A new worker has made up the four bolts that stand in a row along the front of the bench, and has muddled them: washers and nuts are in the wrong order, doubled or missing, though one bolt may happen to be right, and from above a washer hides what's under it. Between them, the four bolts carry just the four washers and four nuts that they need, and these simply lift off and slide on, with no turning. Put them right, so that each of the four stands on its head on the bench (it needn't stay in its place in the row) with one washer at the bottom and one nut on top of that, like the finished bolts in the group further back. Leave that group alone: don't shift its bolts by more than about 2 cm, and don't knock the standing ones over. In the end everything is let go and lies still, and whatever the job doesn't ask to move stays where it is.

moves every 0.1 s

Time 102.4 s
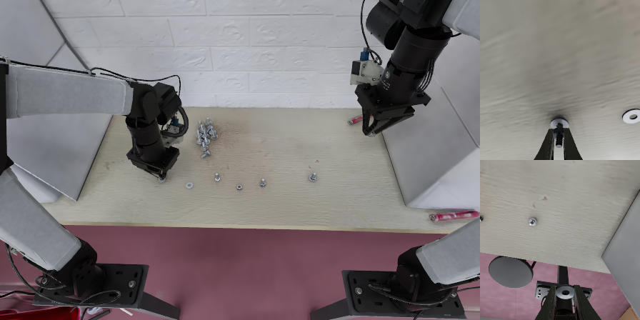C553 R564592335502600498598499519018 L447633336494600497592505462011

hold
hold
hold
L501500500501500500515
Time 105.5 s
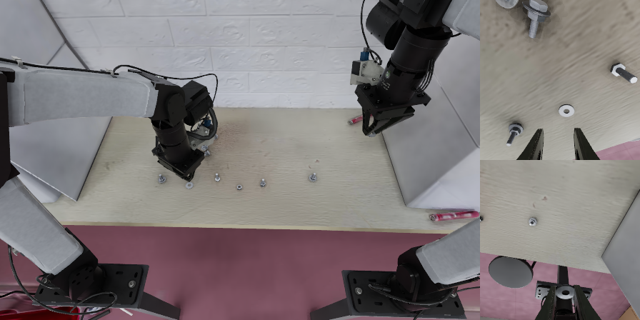C553 R564592335502600498598499519018 L463629334498600501580502441031

L504509496498502499500
L504506495498502499500
L504504495498502499500
L505502496
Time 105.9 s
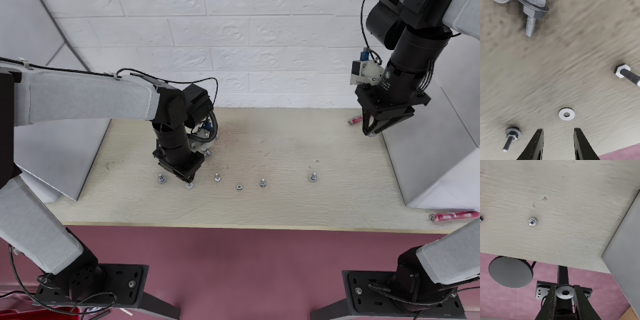C553 R564592335502600498598499519018 L463630333498600500580502441031

L505502496
L505502497
L505502497
L505502497
L505502497
L505501497
L505501497
L503500498
L503500499
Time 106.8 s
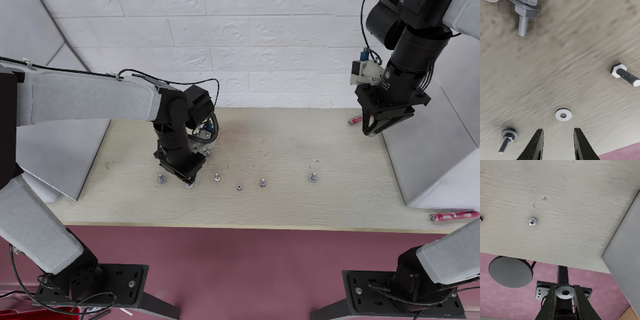C553 R564592335502600498598499519018 L464631333498600499580501440031

L502500499
L502500499
L502500499
L502500499
L502500499
L502500499
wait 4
L501504500
L501508500
